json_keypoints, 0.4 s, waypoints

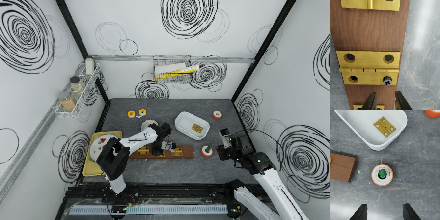R 199 -249 195, 59 13 -80, 22 -97 0, 45. L 225 104 69, -1 0 -100, -100 -6 1, 24. Camera -122 74 900, 64 -2 -77, 0 -100 2
{"right": {"points": [128.2, -264.7, 290.1, 191.7, -217.2, 194.4, 206.2, -280.4, 194.6]}, "left": {"points": [226.9, 103.8, 188.7, 203.3, 102.9, 69.0, 247.1, 105.7, 68.4]}}

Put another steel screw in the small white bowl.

{"right": {"points": [128.9, -263.7, 289.9, 192.1, -216.7, 193.7, 206.3, -280.4, 194.0]}, "left": {"points": [222.3, 103.0, 178.7, 199.1, 103.6, 58.9, 243.3, 105.0, 58.5]}}
